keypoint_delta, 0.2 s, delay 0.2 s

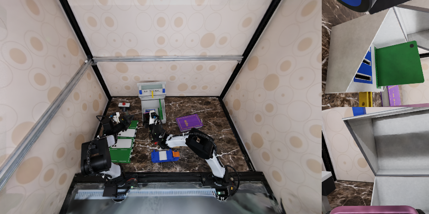R -85 678 505, -34 -11 93, 92 14 35, 71. L -223 743 501, 59 25 77, 40 -91 -1, 94. Camera 887, 0 76 64, 100 0 0

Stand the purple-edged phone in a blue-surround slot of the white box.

R480476536547501529537480492 L500500500500500500500500500
